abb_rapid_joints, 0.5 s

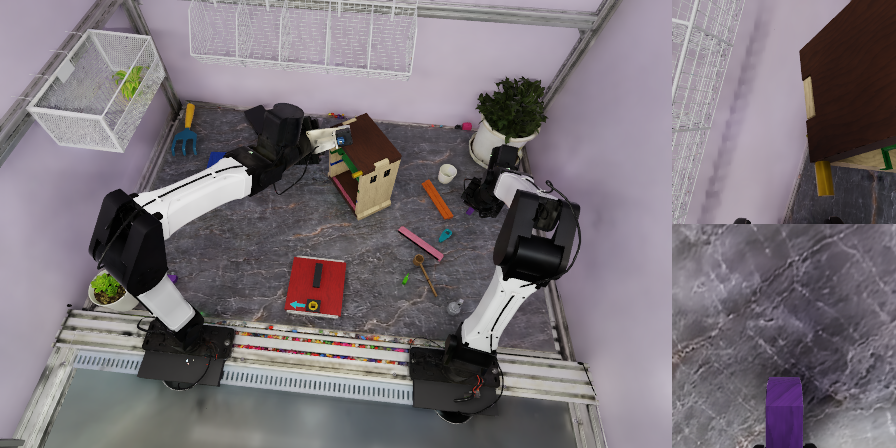R joints -10 112 74 -29 -1 19, 440 -386 37, 39 -7 -92, -47 -87 -13, 13. L joints -33 94 74 -2 -10 60, 447 52 265, 85 -36 -38, -49 -27 -83, 30. Camera -160 -30 888, 50 3 -87, 10 -100 2
T_ROB_R: MoveAbsJ [-10.3,112.4,74.2,-28.8,-1.3,18.7], vmax, fine, tool0;
T_ROB_R: g_MoveTo 13.3;
T_ROB_L: MoveAbsJ [-32.5,93.8,73.6,-2.4,-9.7,60.5], vmax, fine, tool0;
T_ROB_L: g_MoveTo 30.2;

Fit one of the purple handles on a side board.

T_ROB_R: MoveAbsJ [-6.8,100.3,61.1,-14.8,-11.6,34.3], vmax, fine, tool0;
T_ROB_R: g_MoveTo 0.0;
T_ROB_L: MoveAbsJ [-44.4,104.1,94.1,-29.5,-23.9,67.6], vmax, fine, tool0;
T_ROB_L: g_MoveTo 19.9;
